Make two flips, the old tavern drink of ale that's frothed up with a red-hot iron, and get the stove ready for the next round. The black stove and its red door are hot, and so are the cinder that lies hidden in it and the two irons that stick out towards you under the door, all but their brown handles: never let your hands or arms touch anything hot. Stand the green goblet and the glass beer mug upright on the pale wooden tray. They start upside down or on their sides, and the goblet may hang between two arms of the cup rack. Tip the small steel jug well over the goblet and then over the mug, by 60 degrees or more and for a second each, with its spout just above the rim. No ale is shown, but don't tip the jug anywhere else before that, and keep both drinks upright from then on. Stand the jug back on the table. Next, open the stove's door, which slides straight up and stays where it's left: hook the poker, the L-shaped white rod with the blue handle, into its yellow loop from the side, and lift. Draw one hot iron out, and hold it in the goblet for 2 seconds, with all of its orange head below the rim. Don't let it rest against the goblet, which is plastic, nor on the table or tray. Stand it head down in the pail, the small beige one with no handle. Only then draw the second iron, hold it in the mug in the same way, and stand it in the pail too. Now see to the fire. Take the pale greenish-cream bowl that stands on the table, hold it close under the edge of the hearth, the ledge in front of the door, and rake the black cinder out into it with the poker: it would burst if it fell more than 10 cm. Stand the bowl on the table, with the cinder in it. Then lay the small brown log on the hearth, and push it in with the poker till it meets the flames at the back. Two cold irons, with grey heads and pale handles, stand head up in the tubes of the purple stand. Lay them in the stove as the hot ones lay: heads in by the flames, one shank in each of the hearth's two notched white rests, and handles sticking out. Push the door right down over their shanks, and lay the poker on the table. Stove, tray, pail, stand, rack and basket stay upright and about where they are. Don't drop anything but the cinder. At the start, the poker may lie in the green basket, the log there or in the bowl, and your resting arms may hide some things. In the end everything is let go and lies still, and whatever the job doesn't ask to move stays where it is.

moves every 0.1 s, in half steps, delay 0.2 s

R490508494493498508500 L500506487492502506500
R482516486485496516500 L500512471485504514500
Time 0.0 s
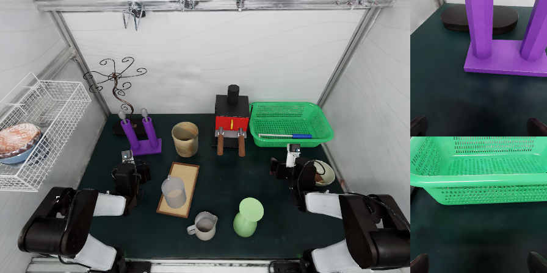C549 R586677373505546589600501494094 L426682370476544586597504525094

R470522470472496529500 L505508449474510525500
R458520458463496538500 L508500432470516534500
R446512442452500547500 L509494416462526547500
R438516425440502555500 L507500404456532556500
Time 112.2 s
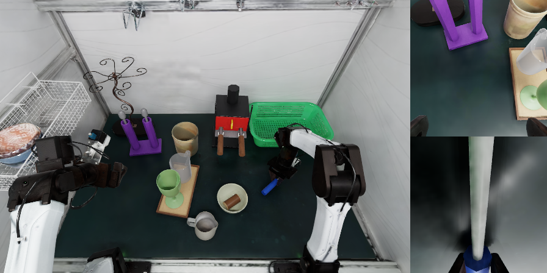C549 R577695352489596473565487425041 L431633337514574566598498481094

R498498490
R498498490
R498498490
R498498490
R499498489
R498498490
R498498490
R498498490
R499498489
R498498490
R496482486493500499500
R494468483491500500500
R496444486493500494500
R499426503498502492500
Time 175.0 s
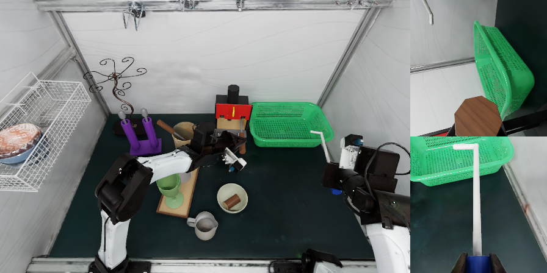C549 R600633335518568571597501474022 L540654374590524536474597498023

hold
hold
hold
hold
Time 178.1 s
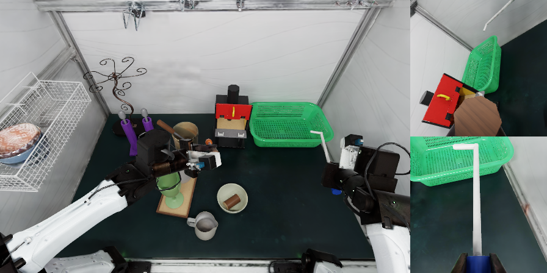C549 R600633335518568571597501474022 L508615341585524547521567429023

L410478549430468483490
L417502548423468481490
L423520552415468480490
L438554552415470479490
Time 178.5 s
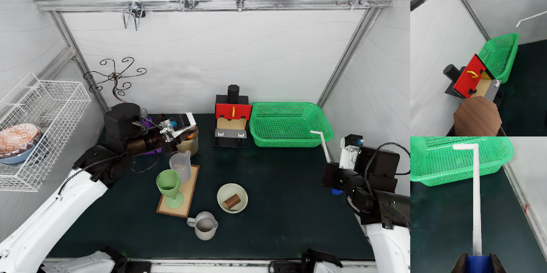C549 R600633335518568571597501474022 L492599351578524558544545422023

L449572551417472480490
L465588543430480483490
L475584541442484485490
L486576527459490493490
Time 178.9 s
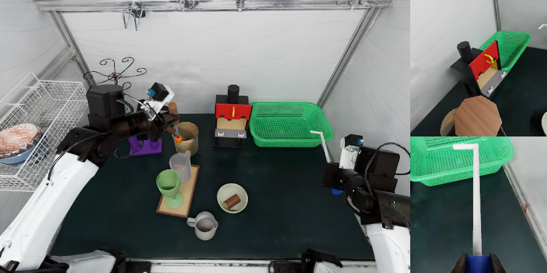C549 R600633335518568571597501474022 L482600360571534561561514422023

L495568513470494497490
L501556506478498500490
L500554504481500502490
L500550504484500503490
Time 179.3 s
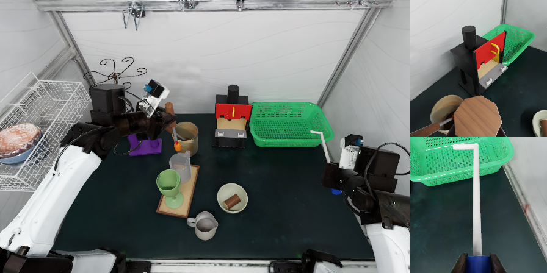C549 R600633335518568571597501474022 L480604363570538561565503424023

L500550504484500503490
L500550504484500503490
L500548504484500503490
L500542504486500502490
L500532504490502502490
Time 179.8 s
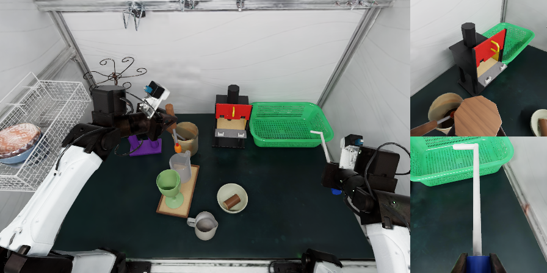C549 R600633335518568571597501474022 L480606363570540560565501424023

L500522504494502501490
L501510502
hold
hold
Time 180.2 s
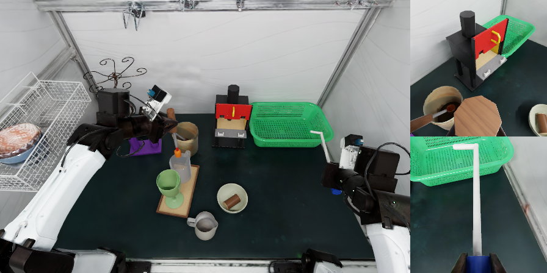C549 R600633335518568571597501474022 L480611363569543558565498424023

hold
hold
hold
hold
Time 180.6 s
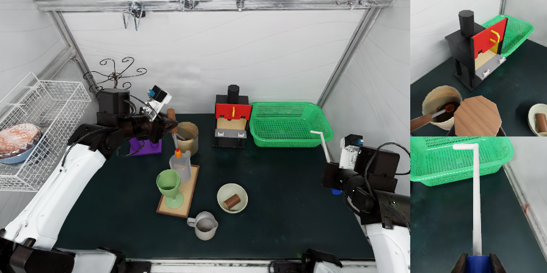C549 R600633335518568571597501474022 L480610363570543557565497424023

L500506504504500498490
L500514509505500497490
L500532509506500499490
L499538507508498498490
L500540504510498498490
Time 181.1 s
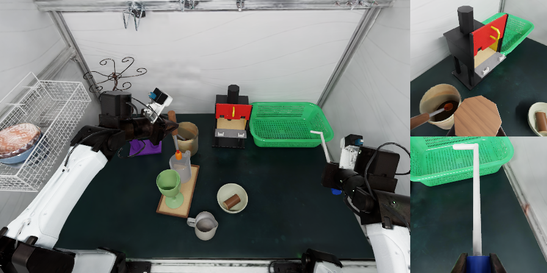C549 R600633335518568571597501474022 L480616364570544556564496424023

L499532503513498498490
L498522505516498497490
L499520507516498497490
L499516507514498498490
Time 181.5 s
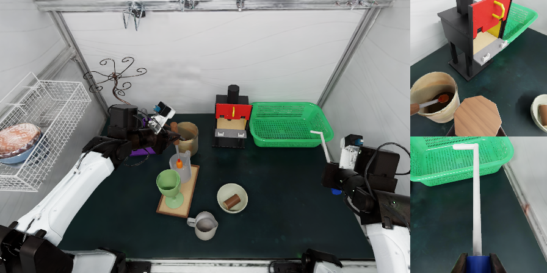C549 R600633335518568571597501474022 L480628364569546555564494424023

L498512505514498498490
L498502505513498498490
L499498503510498498490
L499486503510498498490
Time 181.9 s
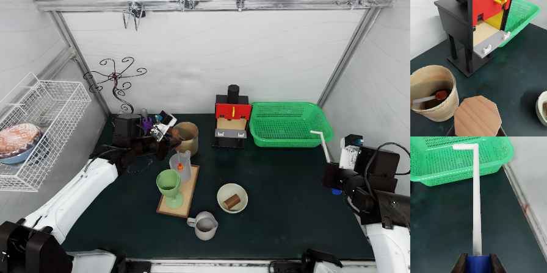C549 R600633335518568571597501474022 L480636363570546555564494424023

L499482503510498498490
L497478504508498498490
L498478501508498498490
L498478501508498498490
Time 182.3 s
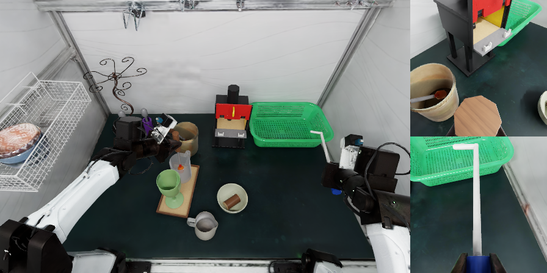C549 R600633335518568571597501474022 L481637364570545556564495424023

L498478501508498498490
L498482501508498498490
L498486501
L499496503
hold
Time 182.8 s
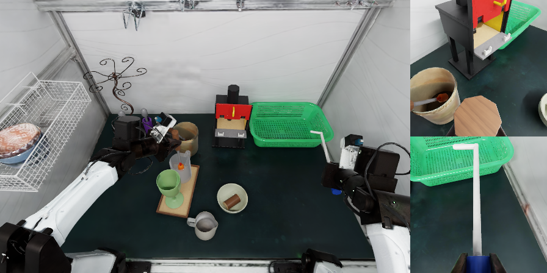C549 R600633335518568571597501474022 L480634364570542557564497423023

L498506501
L498506501
hold
hold
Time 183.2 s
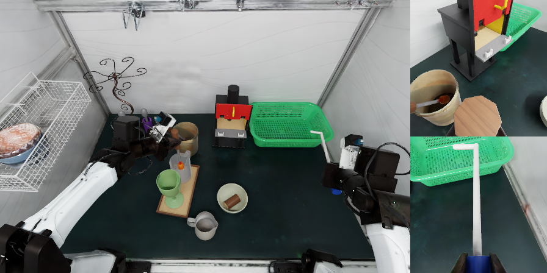C549 R600633335518568571597501474022 L480634364570542558565498424023

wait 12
L499492498496502502490
L499484494493502503490
L499458494492502502490
L501432497
L501420497
L502422495
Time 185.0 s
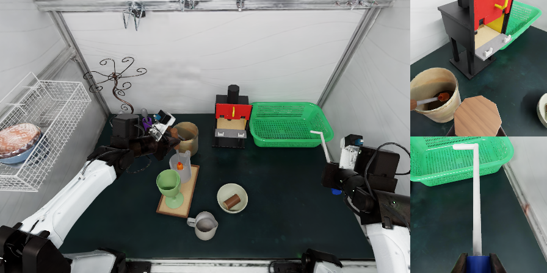C549 R600633335518568571597501474022 L480629364569544558565497424023

L501430493494502501490
L501434493492502502490
L499426503495496494490
L500414513498490487490
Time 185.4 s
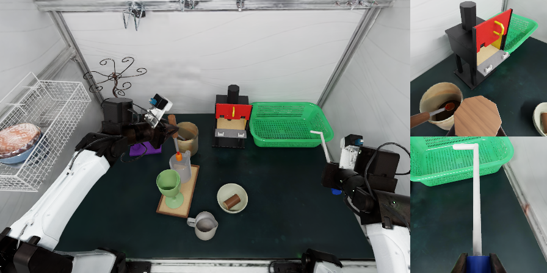C549 R600633335518568571597501474022 L480615364569542559565498424023

L499414536507484481490
L499416554516480477490
L499440576526478476490
L501452590537478476490
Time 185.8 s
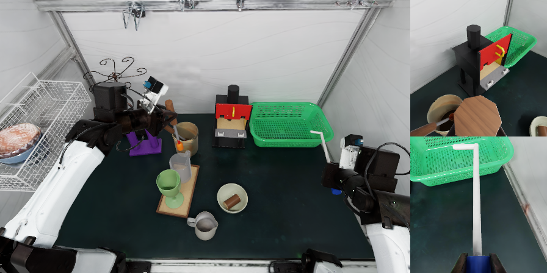C549 R600633335518568571597501474022 L480602368569535564569495428023

L500486593539480484490
L499516591538480491490
L500538569529486495490
L502546546522490496490
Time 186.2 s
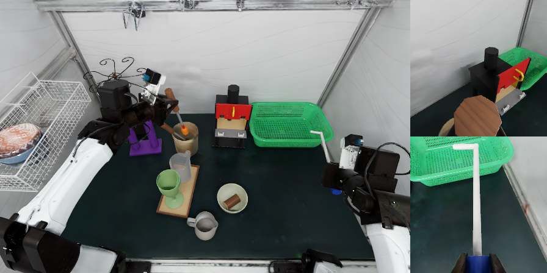C549 R600633335518568571597501474022 L480603381564521574576499435023

L503540525518496496490
L504534514516498497490
L505532511516498497490
L504538509514498496490
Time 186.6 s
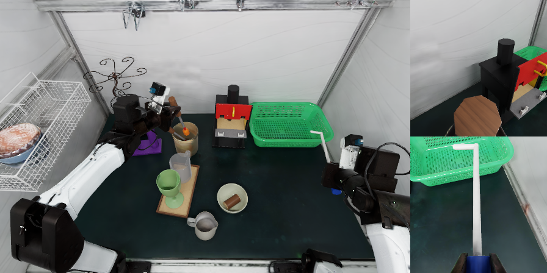C549 R600633335518568571597501474022 L480616386562518577578501437023

L504542509512500497490
L506544508510500498490
L505536506508500498490
L503526505506498499490
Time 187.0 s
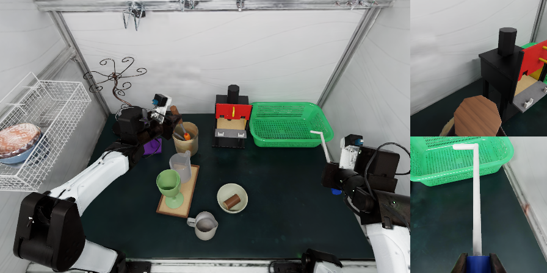C549 R600633335518568571597501474022 L480626386562517577578501437023

L503506505506498499490
L505494506506500499490
L505490506506500499490
L505494506
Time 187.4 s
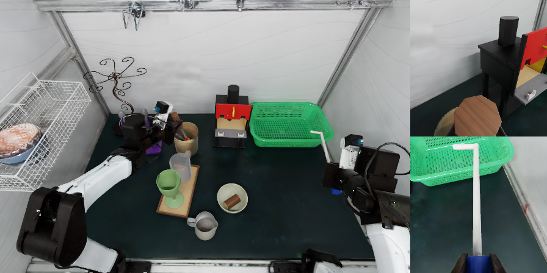C549 R600633335518568571597501474022 L480630385562517577578501437023

L505494506
L504496505
L503496505
L502494504
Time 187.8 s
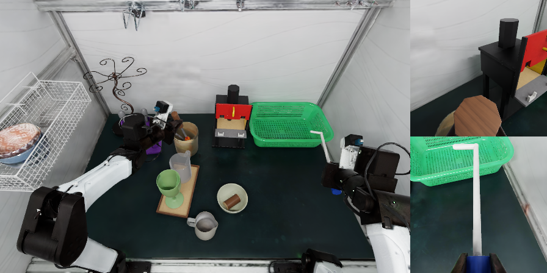C549 R600633335518568571597501474022 L480630386562516577578502437023

L501494502
L501494502
L500494500
L500496500
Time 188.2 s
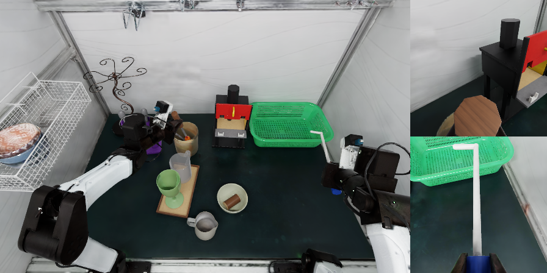C549 R600633335518568571597501474022 L480630386561515578578502438023

L500496500
L500496500
L500496500
L500496500
L500496500
L500496500
L500496500
L500496500
L500496500
L500496500
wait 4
L503506501502500499490
L504514503505498497490
L504534503
L503560501
L504584500
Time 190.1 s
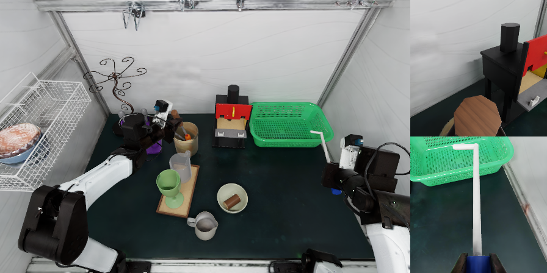C549 R600633335518568571597501474022 L480628387561511578579504438023

L505586497
L507580497
L506574495497502499490
L504558494
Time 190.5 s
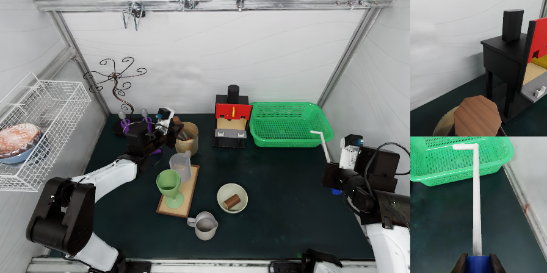C549 R600633335518568571597501474022 L480640387561513578579504438023

L502546495496502500490
L501530493
L499524494
L498524492
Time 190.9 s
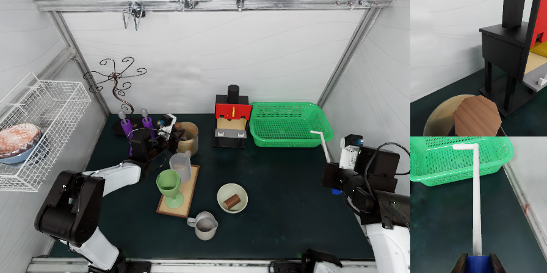C549 R600633335518568571597501474022 L481645388561513578579504438023

L500526491
L500528491494500501532
L500528491494500501532
L499526494494500501525
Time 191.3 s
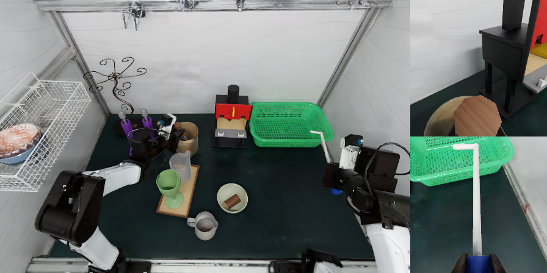C549 R600633335518568571597501474022 L481645387561512578579504438028

L500526496492500502500
L501522497494500501500
L501518497494500501500
L494516483495502503500
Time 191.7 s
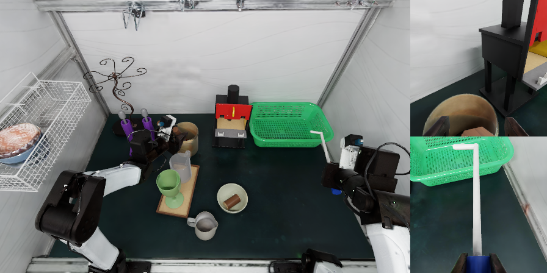C549 R600633335518568571597501474022 L480646387561513578579503438053

L485512469495504503500
L469502448495504503500
L457478434
L455456448506500499500
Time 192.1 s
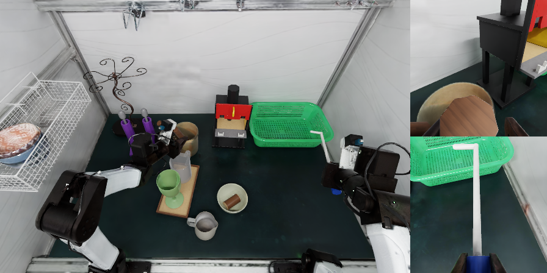C549 R600633335518568571597501474022 L480652383562518577578500437053

L466454465511500499500
L482474482507502501500
L490490489
L495490494
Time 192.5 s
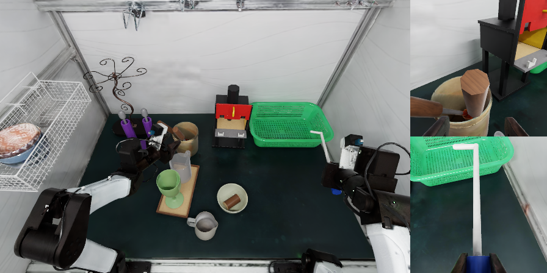C549 R600633335518568571597501474022 L474647377561515578579501438053

L497488495
L496488495
L496488495
L496488495
L496490497
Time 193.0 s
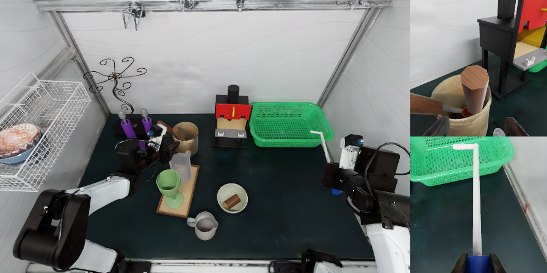C549 R600633335518568571597501474022 L473647376562515577578501438053

L499496498
hold
hold
hold
